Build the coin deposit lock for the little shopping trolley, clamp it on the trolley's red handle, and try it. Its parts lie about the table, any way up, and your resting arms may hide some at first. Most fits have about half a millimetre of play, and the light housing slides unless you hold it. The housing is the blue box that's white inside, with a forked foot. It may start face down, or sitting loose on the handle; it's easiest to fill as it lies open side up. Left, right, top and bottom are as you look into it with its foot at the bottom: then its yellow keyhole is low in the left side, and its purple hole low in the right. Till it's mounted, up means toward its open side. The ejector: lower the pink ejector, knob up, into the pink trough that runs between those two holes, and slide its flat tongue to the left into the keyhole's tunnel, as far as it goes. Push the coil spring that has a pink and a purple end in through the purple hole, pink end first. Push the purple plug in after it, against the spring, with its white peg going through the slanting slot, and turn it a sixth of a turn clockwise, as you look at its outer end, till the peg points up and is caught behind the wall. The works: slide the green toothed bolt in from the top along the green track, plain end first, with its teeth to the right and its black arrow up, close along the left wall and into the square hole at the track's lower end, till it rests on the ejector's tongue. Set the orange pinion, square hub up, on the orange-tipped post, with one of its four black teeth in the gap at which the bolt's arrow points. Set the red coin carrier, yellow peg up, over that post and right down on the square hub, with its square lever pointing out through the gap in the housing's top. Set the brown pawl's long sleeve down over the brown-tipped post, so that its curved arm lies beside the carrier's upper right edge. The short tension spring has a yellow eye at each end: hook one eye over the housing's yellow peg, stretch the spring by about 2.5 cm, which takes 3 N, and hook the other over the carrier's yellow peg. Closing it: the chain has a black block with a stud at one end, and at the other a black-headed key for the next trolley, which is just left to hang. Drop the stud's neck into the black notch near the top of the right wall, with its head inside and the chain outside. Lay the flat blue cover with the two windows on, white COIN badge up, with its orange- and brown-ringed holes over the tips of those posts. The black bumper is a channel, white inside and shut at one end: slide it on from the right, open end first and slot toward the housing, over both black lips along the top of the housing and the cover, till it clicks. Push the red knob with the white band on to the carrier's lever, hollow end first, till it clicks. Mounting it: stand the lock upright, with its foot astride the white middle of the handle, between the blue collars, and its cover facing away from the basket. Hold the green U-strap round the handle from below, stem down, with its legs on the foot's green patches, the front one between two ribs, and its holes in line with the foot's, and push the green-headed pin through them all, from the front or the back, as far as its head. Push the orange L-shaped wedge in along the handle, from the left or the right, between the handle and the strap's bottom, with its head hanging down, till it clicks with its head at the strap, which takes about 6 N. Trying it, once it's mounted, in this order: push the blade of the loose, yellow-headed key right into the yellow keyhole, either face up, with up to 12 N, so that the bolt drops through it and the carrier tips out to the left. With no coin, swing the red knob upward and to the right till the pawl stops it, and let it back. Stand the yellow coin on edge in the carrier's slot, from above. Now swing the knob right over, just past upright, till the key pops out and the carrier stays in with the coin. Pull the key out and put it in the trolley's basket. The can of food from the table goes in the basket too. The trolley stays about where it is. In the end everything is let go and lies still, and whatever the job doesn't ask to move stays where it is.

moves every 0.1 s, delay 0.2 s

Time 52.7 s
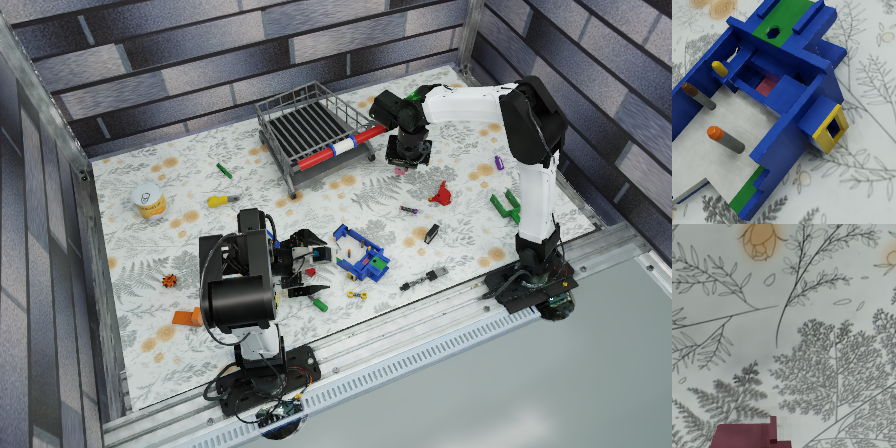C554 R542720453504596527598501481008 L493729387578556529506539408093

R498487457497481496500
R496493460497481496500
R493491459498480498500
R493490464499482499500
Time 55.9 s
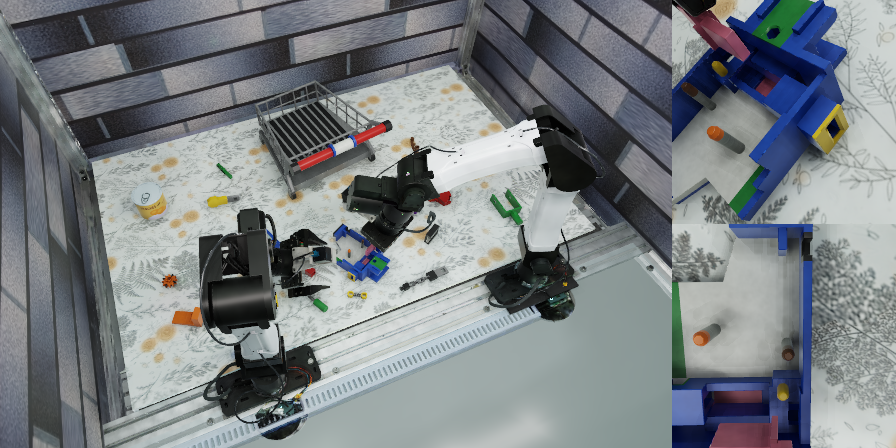C554 R520722397481597518564499577008 L493729387578556529506539408093

R496505495
R496505495
R497504496
R498503498
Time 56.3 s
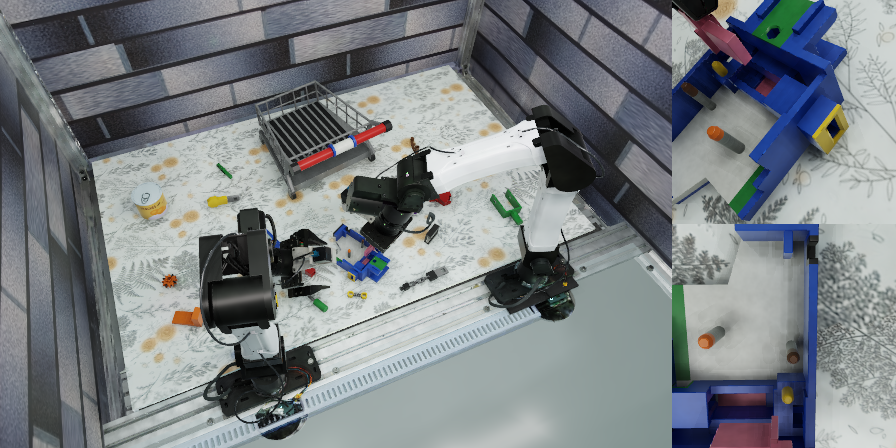C554 R519722396480596517564499577008 L493729387578556529506539408093

hold
hold
hold
hold
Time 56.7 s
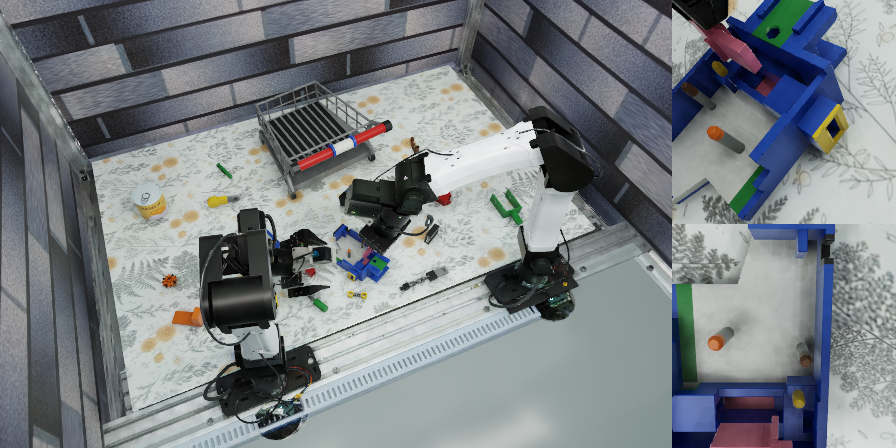C554 R518723396480596517563500577008 L493729387578556529506539408093

hold
R500503500499500499500
R500506500498500498500
R499507500
R499507501
R498506501
R499505501500501500500
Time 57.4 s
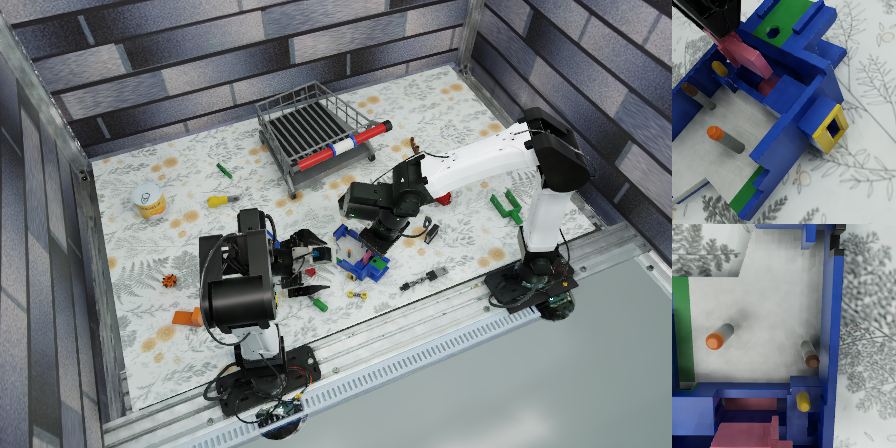C554 R519725395482597515563499578008 L493729387578556529506539408093

R499504502
R499501502
R499500502
R500499502
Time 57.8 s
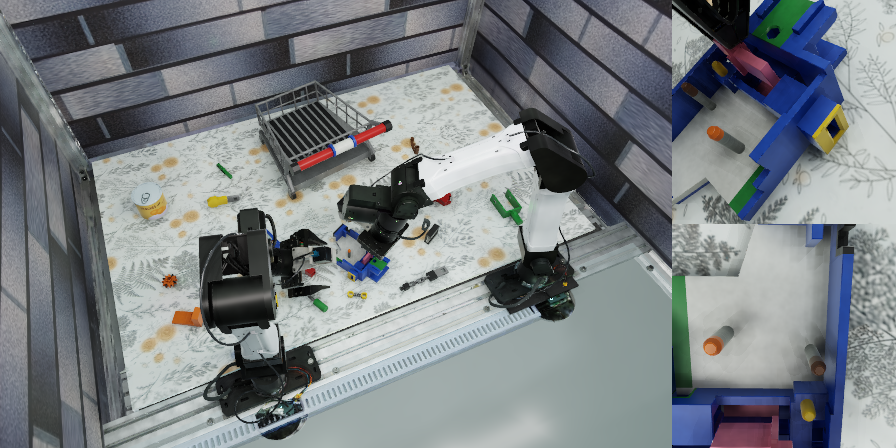C554 R518727395482597515563499578008 L493729387578556529506539408093

R499499502
R500499502
R500499502
hold
R499499502
R499500502
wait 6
R499499502
hold
hold
hold
hold
R499499499
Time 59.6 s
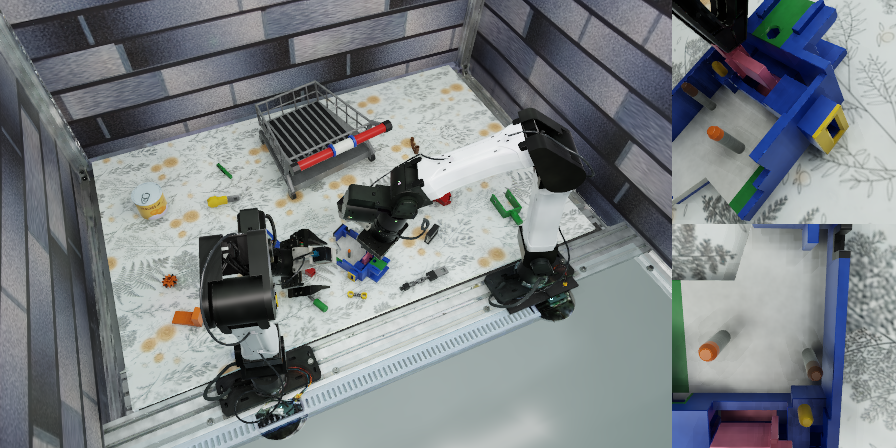C554 R518727396482597515563499578008 L493729387578556529506539408093

R499499497
R498501497
R497503497
R497503497501501501500
R498501495501501502500
R499502497
R499505499
R501508501501500500500
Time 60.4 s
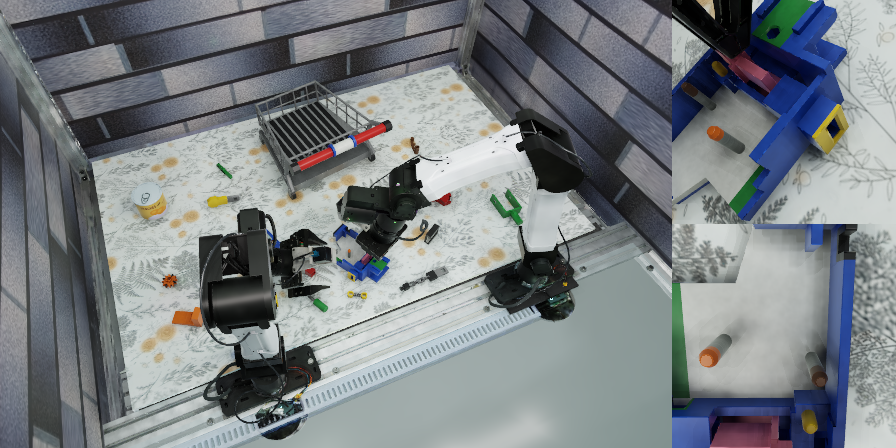C554 R517728395482597515564500577008 L493729387578556529506539408093

R501508501
R500500500
R500500500
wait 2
R501497501
R502495503
R502495503
R502495502
R501495502
R501495502
R501495502
R501495502
R501495502
R501496502
R500496501
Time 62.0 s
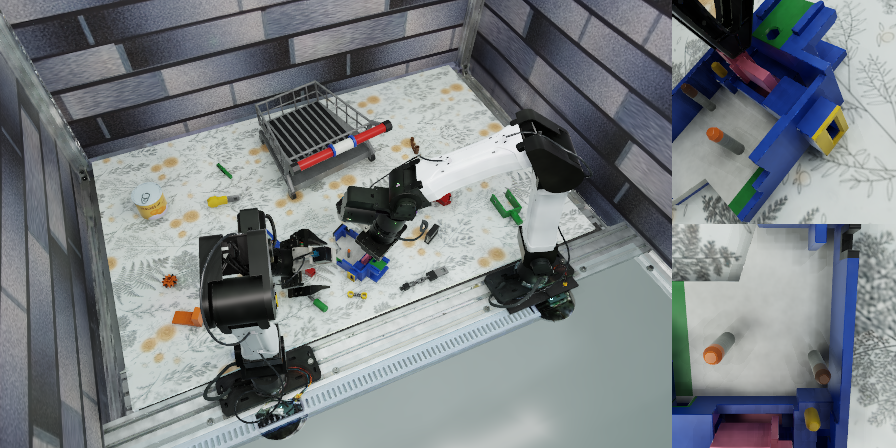C554 R518728395482597515563499577008 L493729387578556529506539408093

R500496501
R500496500
R499497500
R499498500
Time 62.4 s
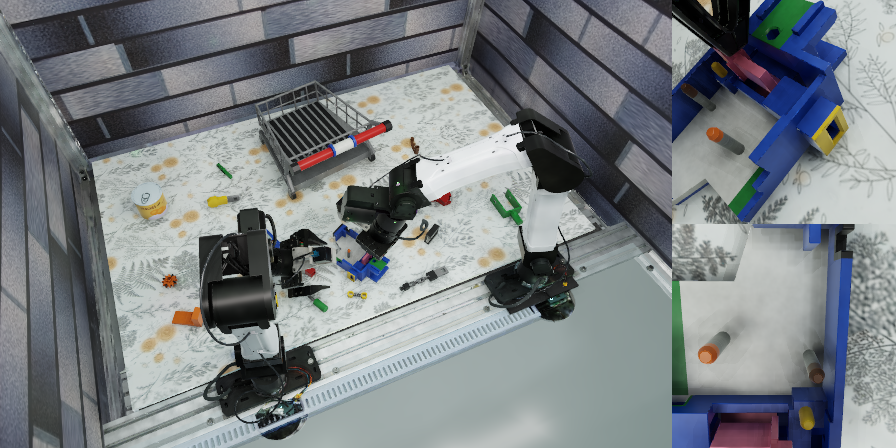C554 R518727396482597516563499578008 L493729387578556529506539408093

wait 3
R500502498
R501505497499500500500
R501505498
R501505498
R499507499
R496509499
R496509499
R496509499
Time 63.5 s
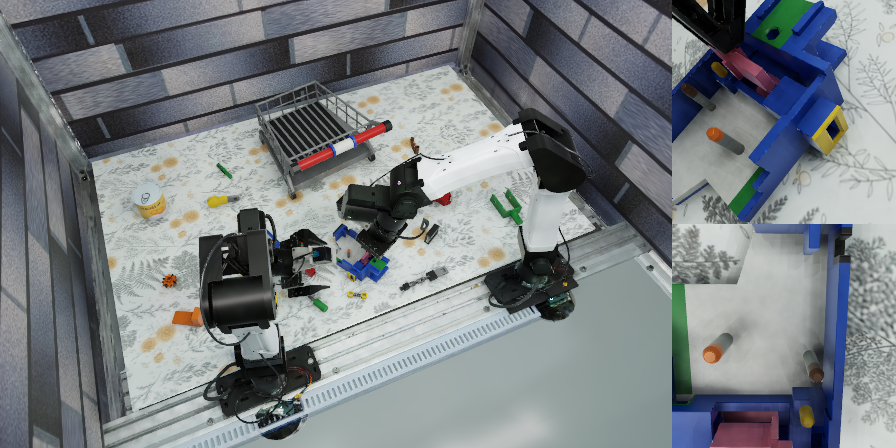C554 R517727396481597516563500578008 L493729387578556529506539408093

R497510500
R499509498498501498500
R502509496
R504508493
R505509493498501498500
R506509493
R507509494499501498500
R505511496
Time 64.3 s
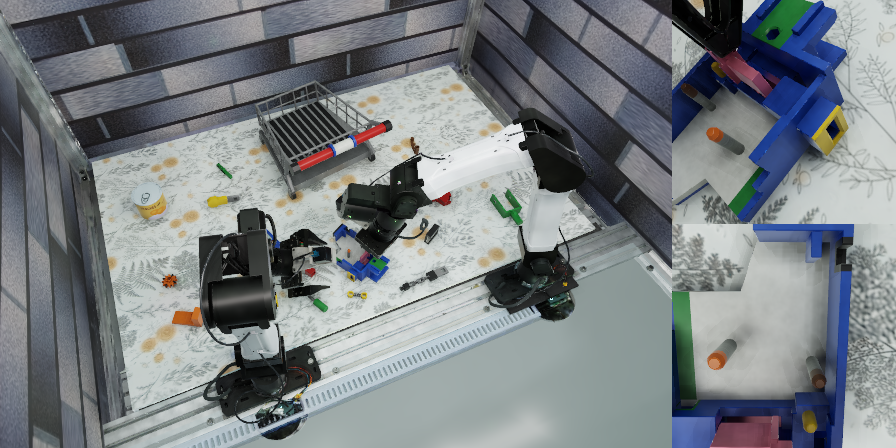C554 R517727396480597516564500577008 L493729387578556529506539408093

R503512498
R501512500499500497500
R500511501499500498500
R498511500
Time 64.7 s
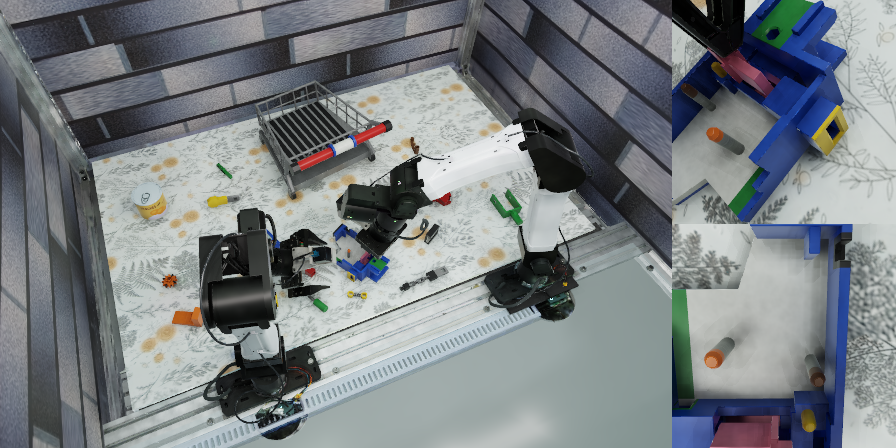C554 R517727396481597516564500577008 L493729387578556529506539408093

R500512497
R502514495498501497500
R502514495498501497500
R504516494498501496500
R507518493499500496500
R507518493499501496500
R506515496499501496500
R504510497499501497500
R503507499500500498500
R502505500
R501503501500500499500
R500501502
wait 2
R501502500
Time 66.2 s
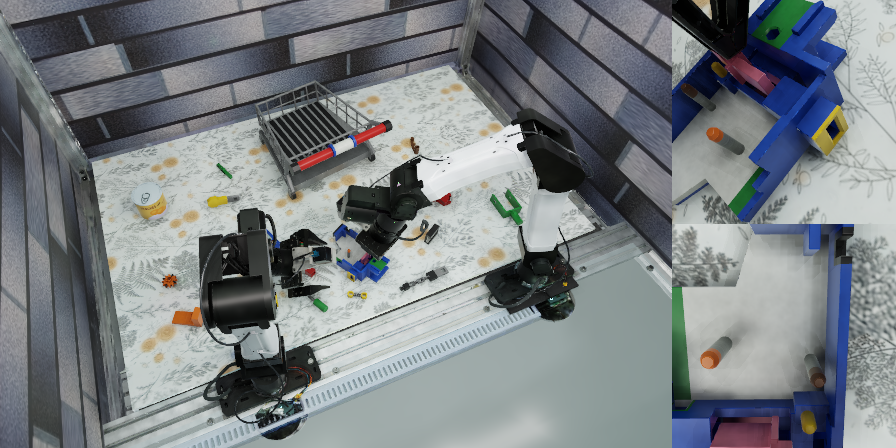C554 R517727396481597516564500577008 L493729387578556529506539408093

R502503500
R501503500
R501503500
R501502500
R501502500
R501502500
R500502500
R500502500
R500502500
hold
R500502499
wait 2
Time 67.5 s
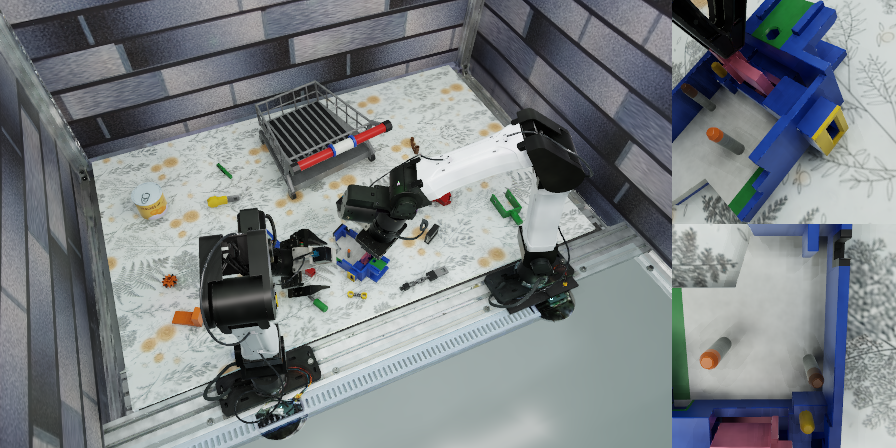C554 R518728396482597516564499577008 L493729387578556529506539408093

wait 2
R498498498500500502500
R497495497500499503500
R495493496500499504500
R494491496500499505500
R494491497500499505500
R495492496500499505500
R495494495500499506500
R496497496500499505500
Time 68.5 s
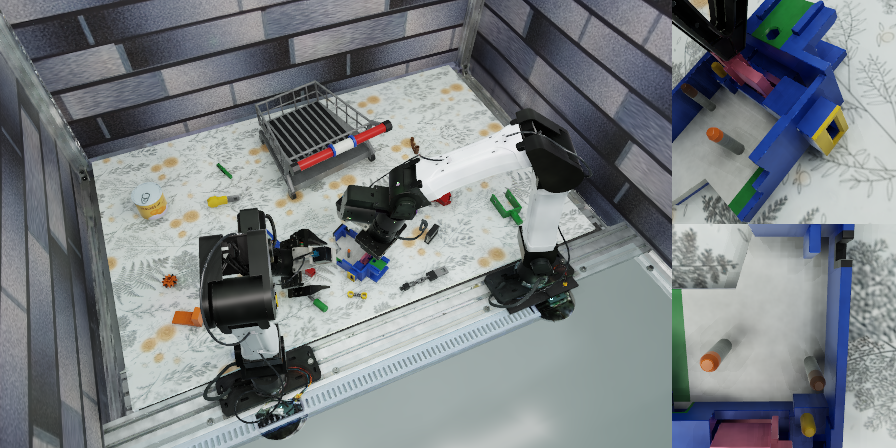C554 R517728396481597516564499577008 L493729387578556529506539408093

R497500496500499503500
R499503497
R500505498500499501500
R500507498
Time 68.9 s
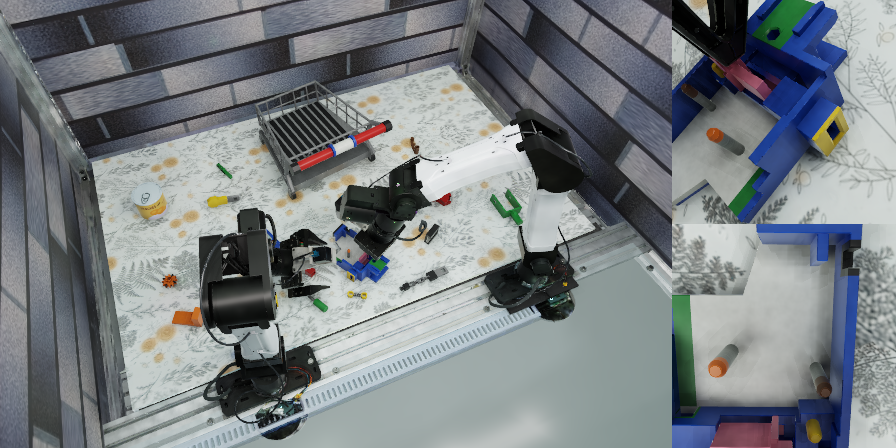C554 R516728396480597516563500577008 L493729387578556529506539408093

R502508499500499500500
R504510500500500499500
R506511500500501498500
R506511500
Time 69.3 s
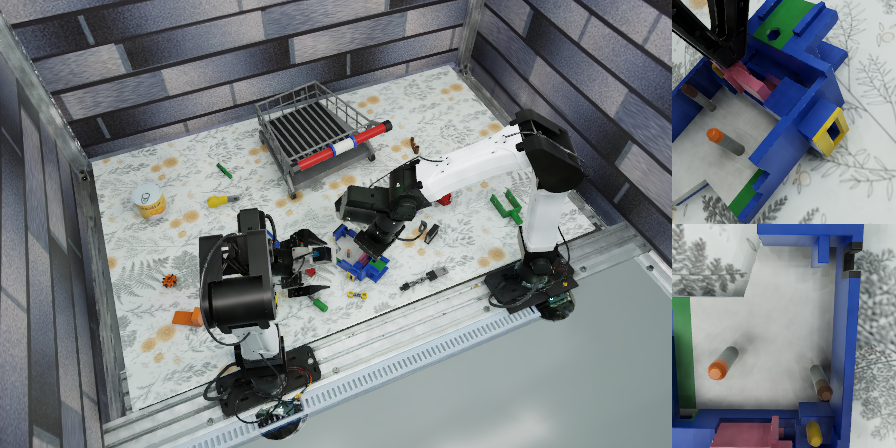C554 R516728396479597516563500577008 L493729387578556529506539408093

R506511499
R506511499
R505511499
R506511499
R506511499
R500500500500500500500
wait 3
R502498499
R504495500500500499500
R505496500499501498500
R506496499499501497500
R506496498
R504496498
R502496499
R502496499
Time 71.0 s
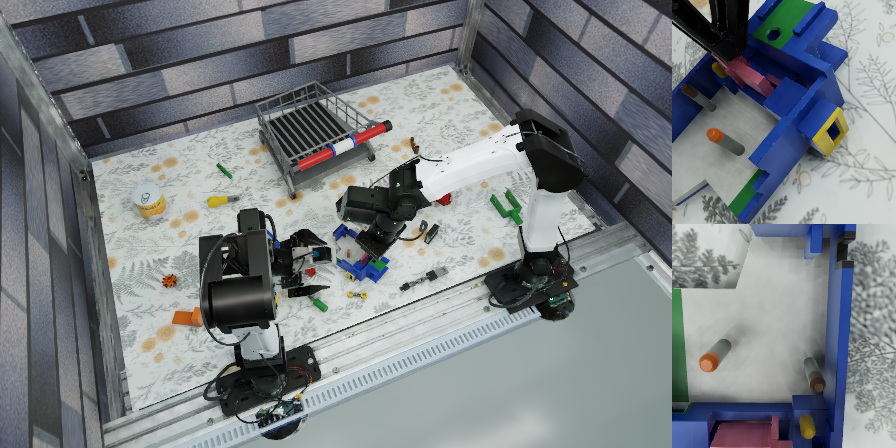C554 R517728396482597516563499577008 L493729387578556529506539408093

R501496499
R500496499
R499496499
R498497499
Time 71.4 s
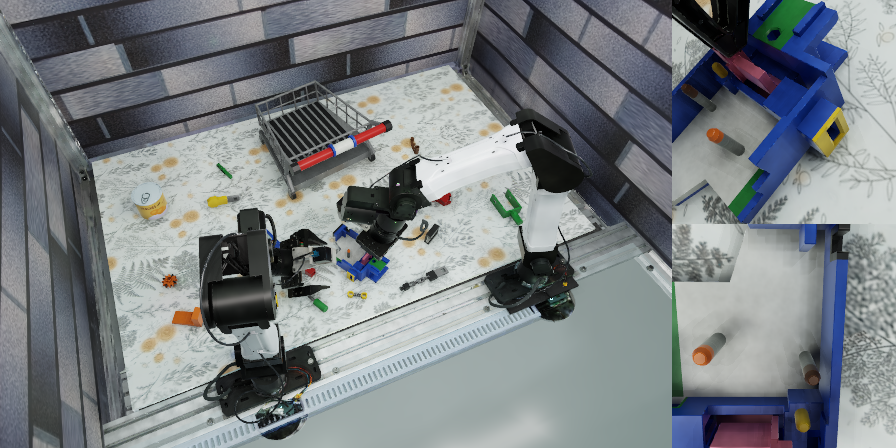C554 R518728396483597516564498577008 L493729387578556529506539408093

R498497499
R498498500
R499498500
hold
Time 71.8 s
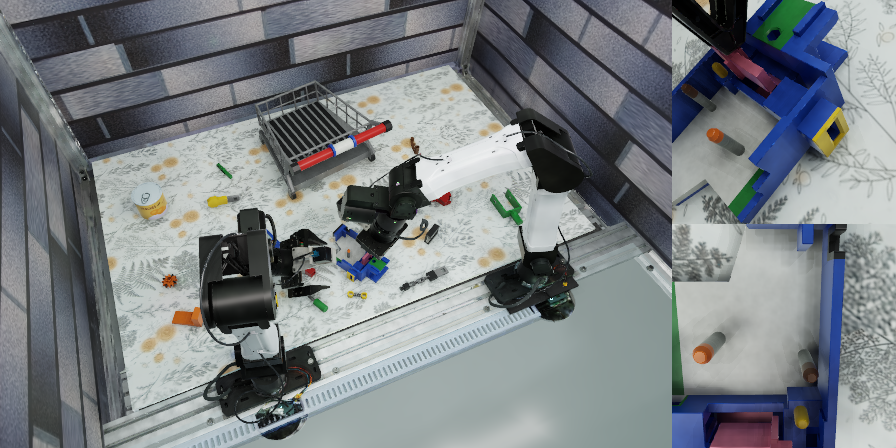C554 R518727396483597516564499577008 L493729387578556529506539408093

R499498499
R499498499
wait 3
R499501499
R500503499
R500503499
R500504499
R501506501500499498500
R501508504500499497500
R501508504500498497500
R500508503500498497500
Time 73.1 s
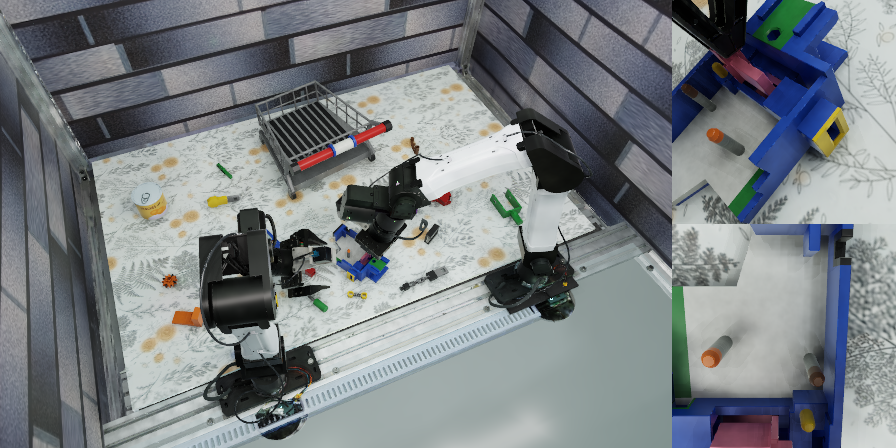C554 R517727396482597516564499577008 L493729387578556529506539408093

R498508503
R501507501500499498500
R504507498500500499500
R507508498
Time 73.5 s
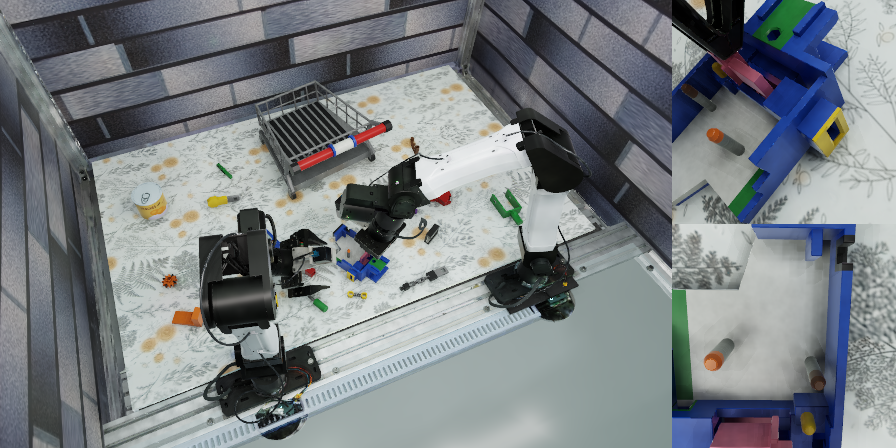C554 R517727396482597515563500577008 L493729387578556529506539408093

R508508497
R508507497
R504506498501500498500
R502507498501500497500
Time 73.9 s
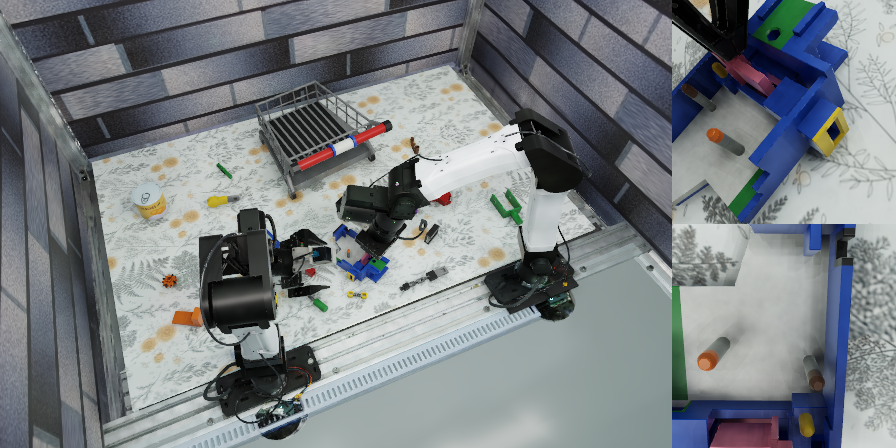C554 R518728396482597515564500577008 L493729387578556529506539408093

R500507498501500497500
R499506499501500497500
R501508500
R505511500501499497500
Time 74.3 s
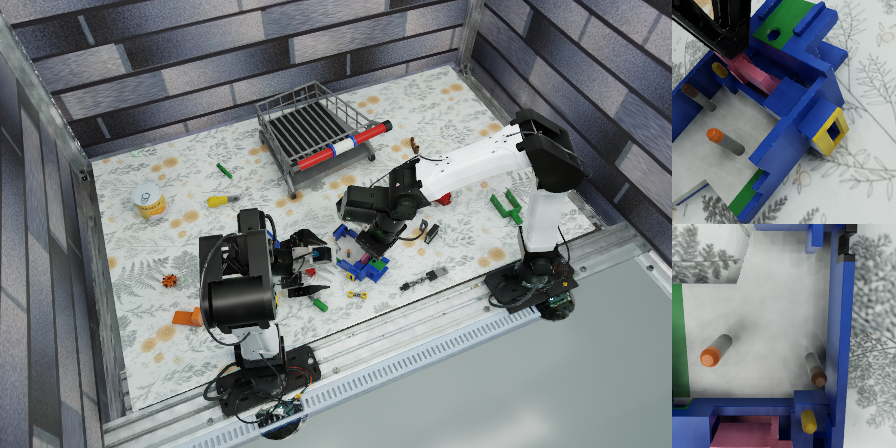C554 R517727395482597515564500577008 L493729387578556529506539408093

R507511501501499497500
R507509501501499498500
R505506501501500499500
R502502501
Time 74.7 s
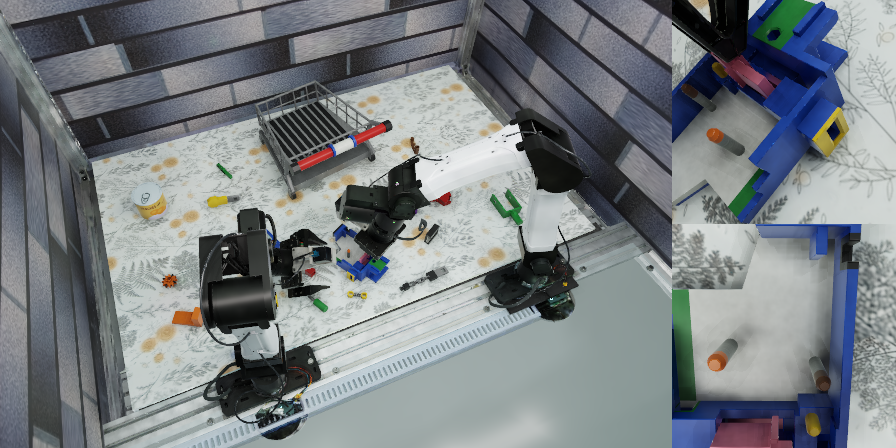C554 R517728395482597515564500577008 L493729387578556529506539408093

R501500501500501500500
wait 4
R499500501502500500500
R497499501503500501500
R497500500503500502500
R498501499503500502500
R498504499503500501500
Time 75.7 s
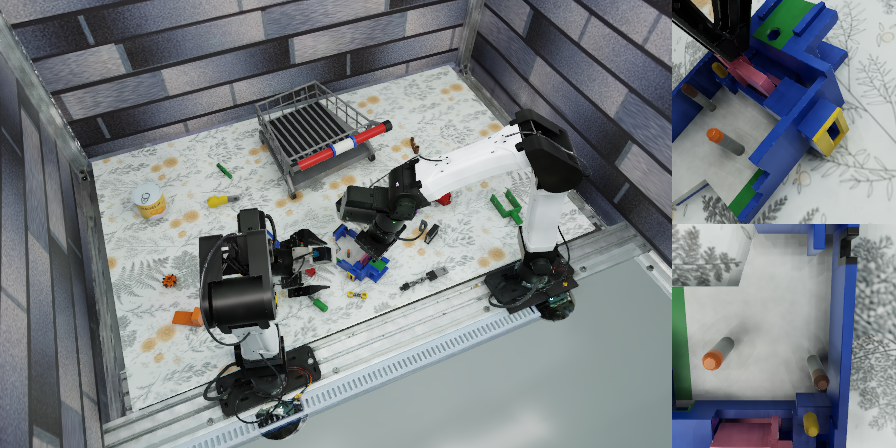C554 R517728395481597515564500577008 L493729387578556529506539408093

R500508500
R500511501502499499500
R501514501502498498500
R501515501502498498500
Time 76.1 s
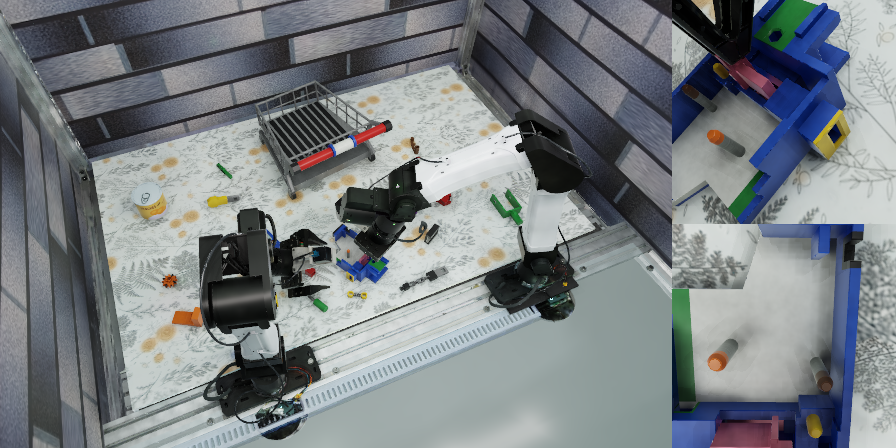C554 R517728395480597516564500577008 L493729387578556529506539408093

R503514500501499498500
R504513500500500498500
R500500500500500500500
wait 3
R499497501
R498493502500499501500
R499490503
R499488502
R500492500
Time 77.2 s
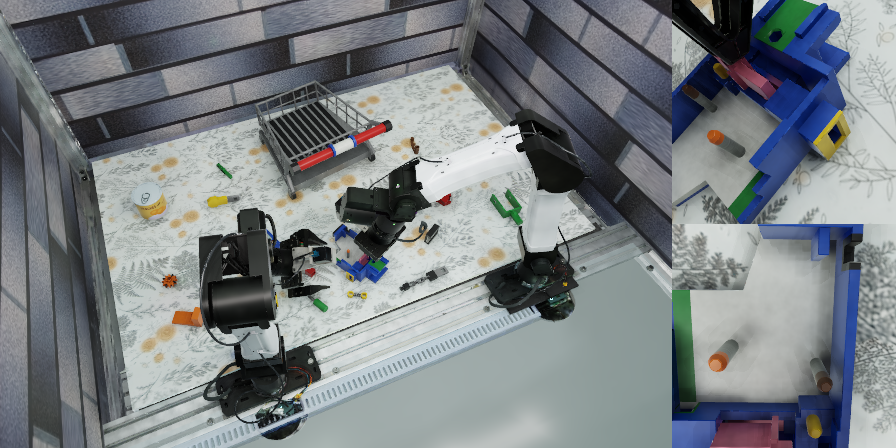C554 R516727395480597516564500577008 L493729387578556529506539408093

R501498500500499500500
R502503499
R502504499
R502504499
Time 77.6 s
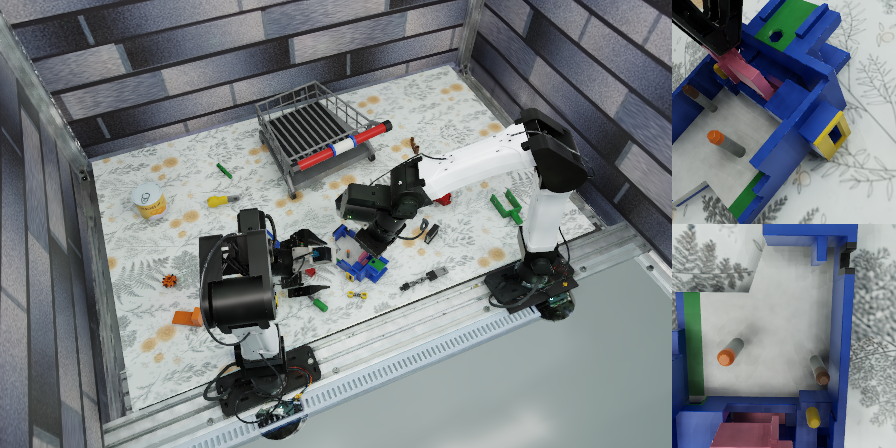C554 R516725395479596516564501577008 L493729387578556529506539408093

R503504500
R503504500
R503504500
R502503500
R501502500
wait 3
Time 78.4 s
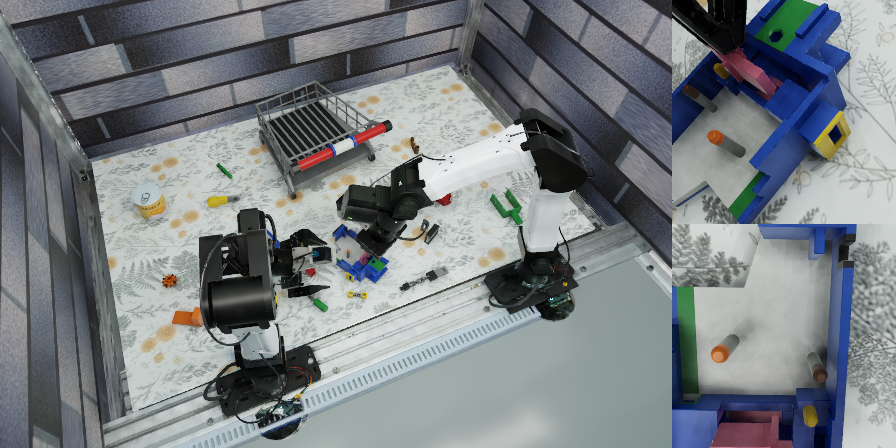C554 R517726395480597516564501577008 L493729387578556529506539408093

hold
L496493492493496498500
L492486484486492496500
L491483482481489495500
L493483483477488493500
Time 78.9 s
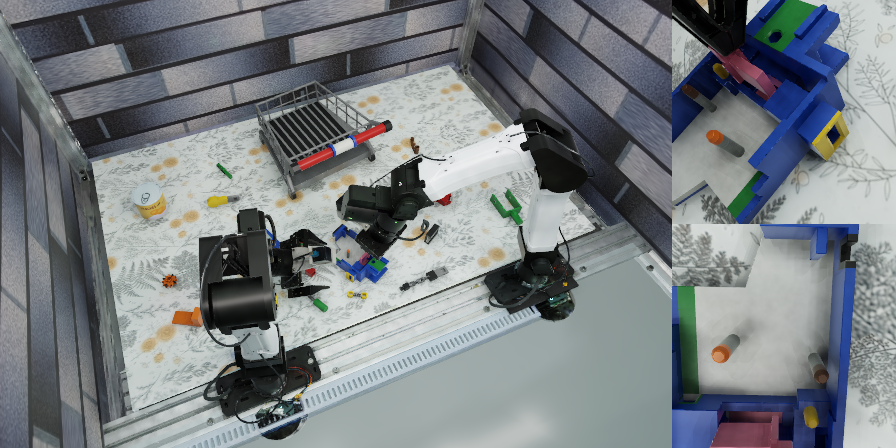C554 R517726395480597516564501577008 L492728386577557529508536407093

L497487485474488492500
L498489487472487492500
L499489490472486492500
L498490492473485492500
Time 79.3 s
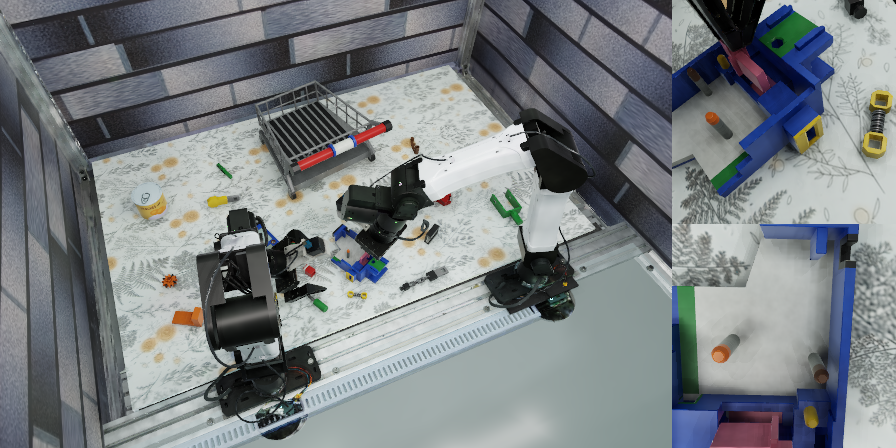C554 R517726395480597516564501577008 L490724381577558526521515403093

L498491494473485493500
L498492495473485493500
L499492498473485494500
L499494499472485494500
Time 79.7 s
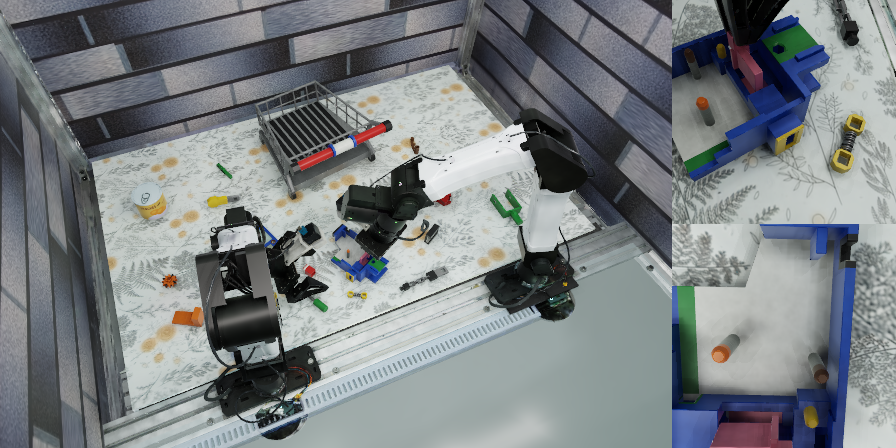C554 R517726395480597516564501577008 L489721380578559522533490406093

L499496499472484494500
L499497500472484495500
L499498501472485496500
L500498503472485496500
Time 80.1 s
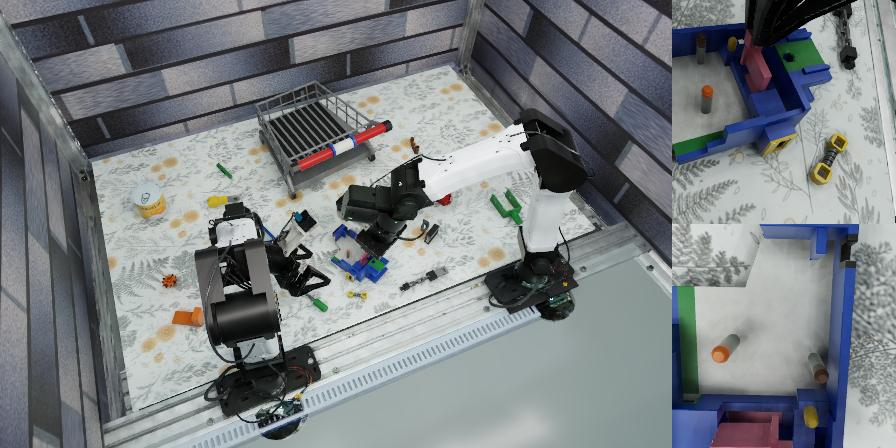C554 R517726395480597516564501577008 L489719379579559518545466417093

L500499504472485497500
L501500504472485497500
L502501506472485497500
L503502507472485498500
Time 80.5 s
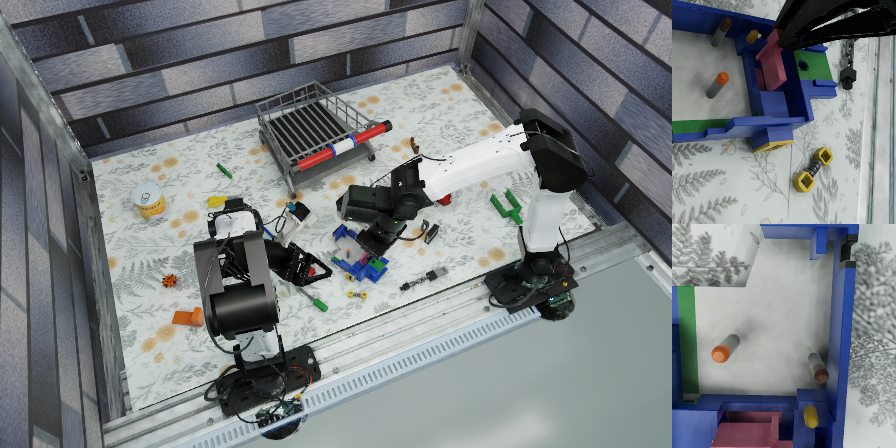C554 R517726395480597516564501577008 L490718381579559515553445435093

L504504509472485498500
L504505512472485498500
L503506513477488499500
L503507513482490500500
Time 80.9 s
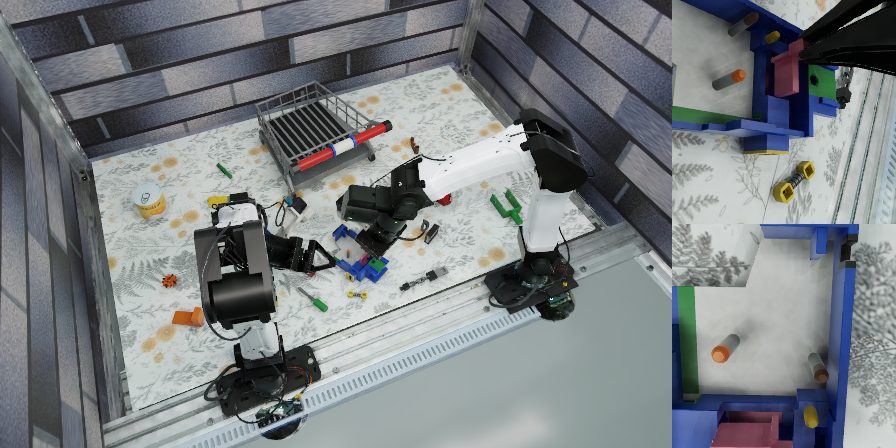C554 R517726395480597516564501577008 L491719383580560510558429460093

L502506513488493501500
L502506513491494501500
L501506513492495501500
L502506513493495502500
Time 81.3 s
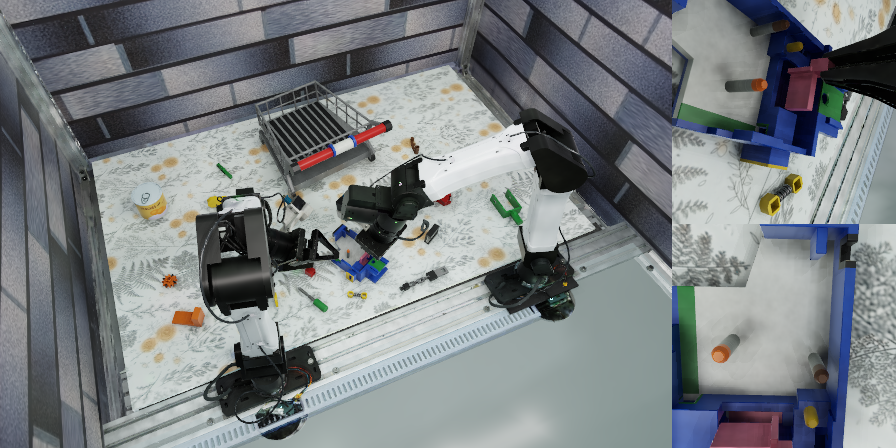C554 R517726395480597516564501577008 L492720385580560507559423476093

L502506512494496502500
L501505510496497502500
L499504508498498502500
L498503506
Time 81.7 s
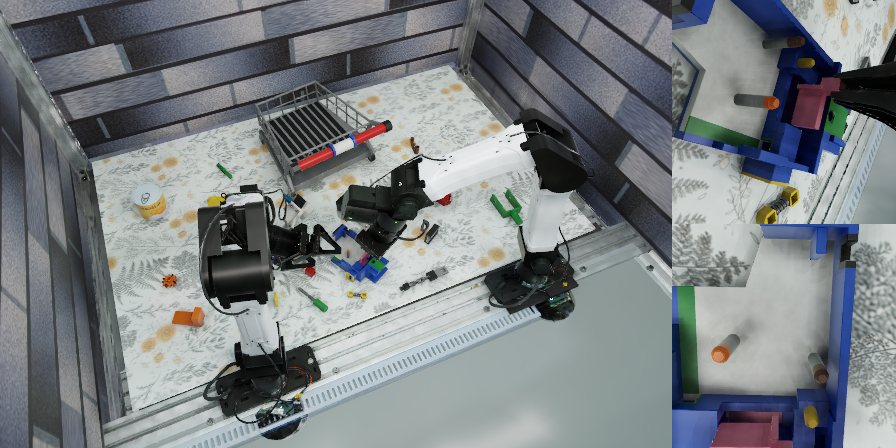C554 R517726395480597516564501577008 L493721387580560507560422484093

L498503505
L499503505
L499503505
L499502504
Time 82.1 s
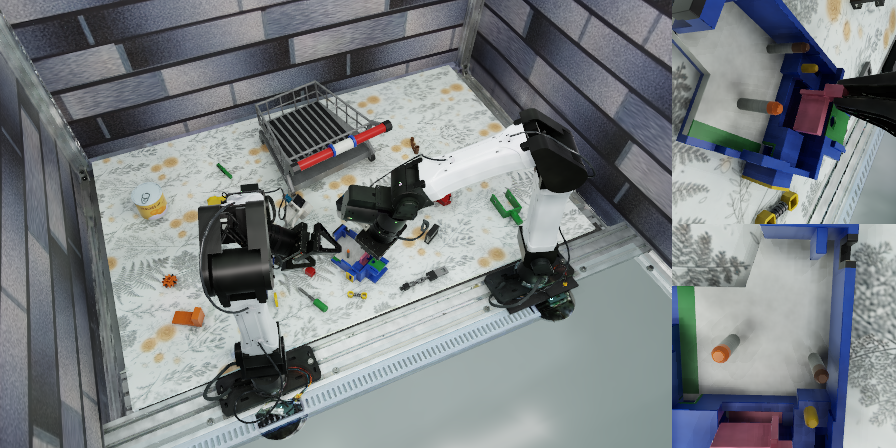C554 R517726395480597516564501577008 L493721388580560507560422485093

L499502503
hold
hold
hold
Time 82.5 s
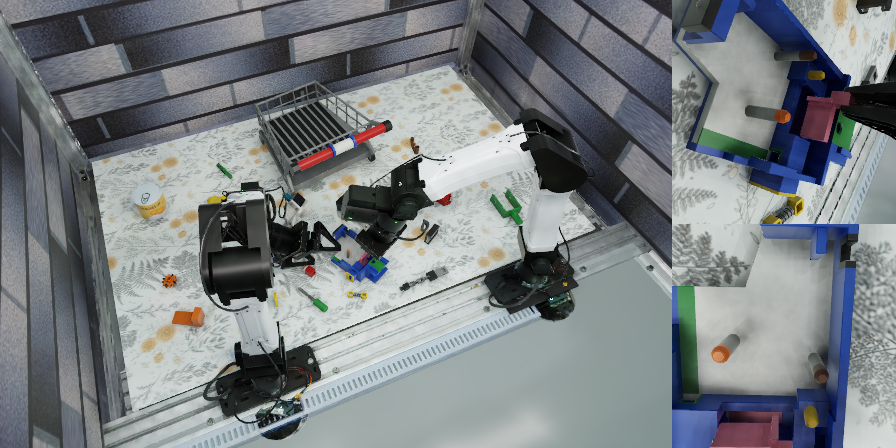C554 R517726395480597516564501577008 L493722389579561507562423485093

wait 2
R501501501499501498500
R502501502499502496500
R502501502499502496500
R500501502499501497500
R498501502
